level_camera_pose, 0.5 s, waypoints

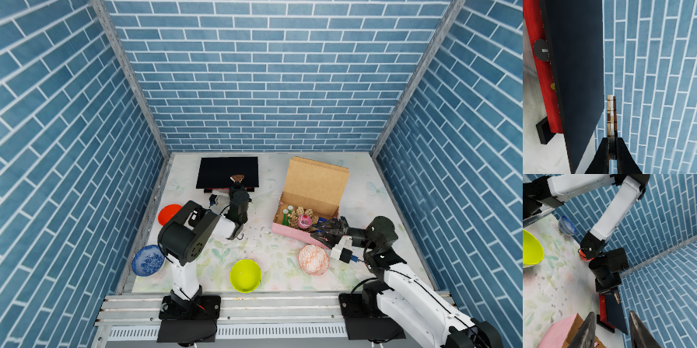R 176 648 308, -99 0 16, 8 -87 49, 32. L -96 755 572, -14 18 97, -3 -98 18, 8. Camera 889, 1 77 64, 100 -1 0
R544662327401500516508413549032 L476689393486518597497402518008

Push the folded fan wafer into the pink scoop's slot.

L485681378529518594533406508000
